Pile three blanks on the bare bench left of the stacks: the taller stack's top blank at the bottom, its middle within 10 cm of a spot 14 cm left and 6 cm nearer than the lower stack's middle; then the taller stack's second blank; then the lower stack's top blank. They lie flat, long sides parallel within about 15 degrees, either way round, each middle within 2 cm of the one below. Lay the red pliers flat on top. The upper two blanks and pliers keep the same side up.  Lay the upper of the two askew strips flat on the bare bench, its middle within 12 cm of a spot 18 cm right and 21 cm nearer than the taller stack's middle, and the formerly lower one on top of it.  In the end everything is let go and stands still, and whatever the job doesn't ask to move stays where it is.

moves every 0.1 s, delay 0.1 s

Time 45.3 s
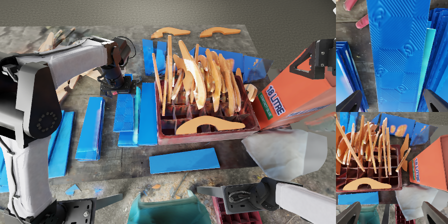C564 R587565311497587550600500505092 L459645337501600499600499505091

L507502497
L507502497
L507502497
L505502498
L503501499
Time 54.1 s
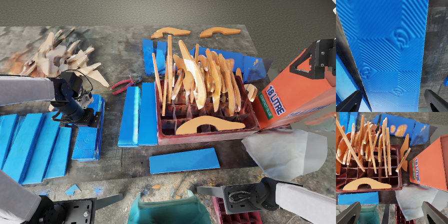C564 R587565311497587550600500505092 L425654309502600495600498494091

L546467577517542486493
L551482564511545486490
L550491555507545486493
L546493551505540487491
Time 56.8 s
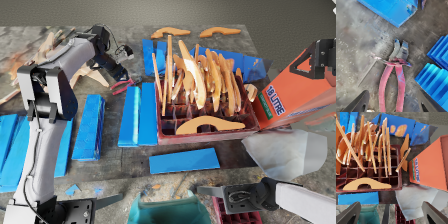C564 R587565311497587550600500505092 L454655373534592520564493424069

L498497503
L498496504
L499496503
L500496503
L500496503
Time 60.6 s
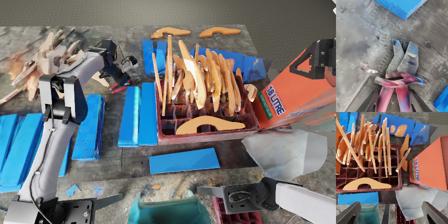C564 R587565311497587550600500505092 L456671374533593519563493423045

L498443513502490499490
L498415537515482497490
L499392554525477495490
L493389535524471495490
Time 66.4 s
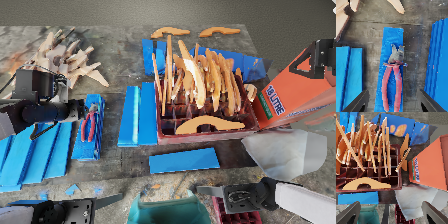C564 R587565311497587550600500505092 L425631311499590545599495512069

L501503491496500500500
L501501494
L500500497
hold
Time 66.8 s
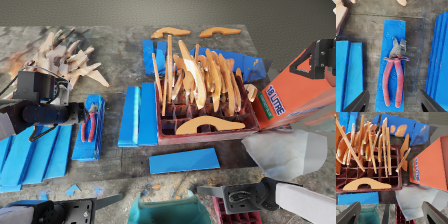C564 R587565311497587550600500505092 L425632309499591540599495512069

hold
hold
hold
hold
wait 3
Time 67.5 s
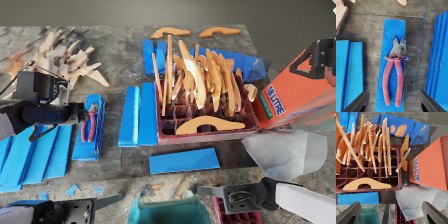C564 R587565311497587550600500505092 L425632309499591540599495512069

hold
hold
hold
hold
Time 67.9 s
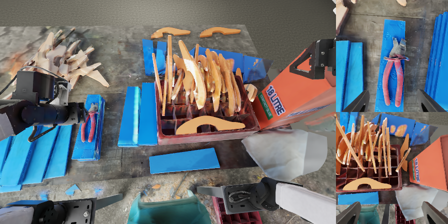C564 R587565311497587550600500505092 L425632309499591541599495512069

hold
hold
hold
hold
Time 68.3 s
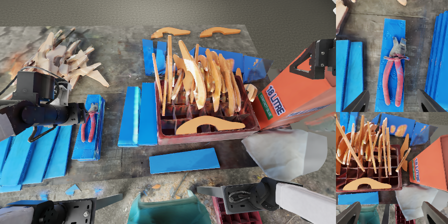C564 R587565311497587550600500505092 L425632308499591540599495512069

hold
hold
hold
hold
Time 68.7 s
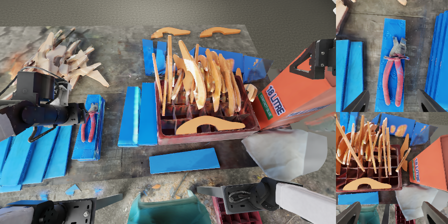C564 R587565311497587550600500505092 L425632308499592540599495512069

done
